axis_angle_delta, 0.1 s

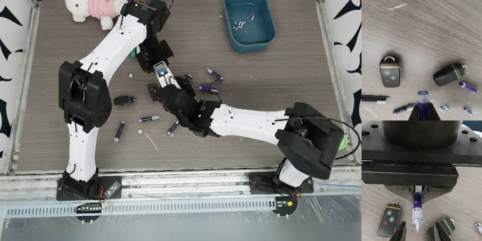R 313 45 118, 82 28 -51, 42 -89 20, 32. L 361 68 94, -12 -20 -97, 42 -90 14, 11. Camera -44 26 861, 29 -2 -96, -3 -100 1

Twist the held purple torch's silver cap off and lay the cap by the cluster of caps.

right position: -0.1 0.3 -0.1; rotation: 0.28 0.53 0.80 1.4; gripper: 3.2
left gripper: 0.0
